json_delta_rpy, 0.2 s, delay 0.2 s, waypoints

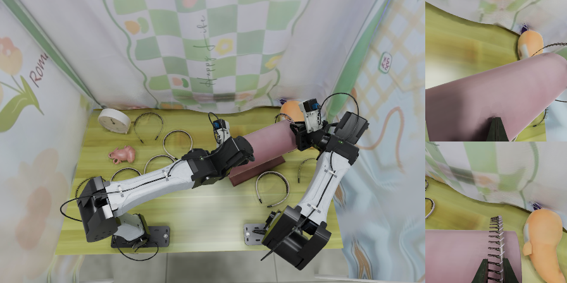R 302 -297 244, 75 37 -54, 41 -91 -5, 16. L 239 -110 213, 63 -38 -68, 2 -87 49, 0. Camera -111 -38 954, 46 1 -89, -2 -100 -2

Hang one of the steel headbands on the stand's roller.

{"right": {"position": {"x": -15.8, "y": 28.9, "z": -26.3}, "rotation": {"roll": -2.8, "pitch": 1.7, "yaw": -2.1}, "grip": 0.00}, "left": {"position": {"x": -1.2, "y": 0.0, "z": -8.6}, "rotation": {"roll": 1.2, "pitch": 1.6, "yaw": -0.2}}}
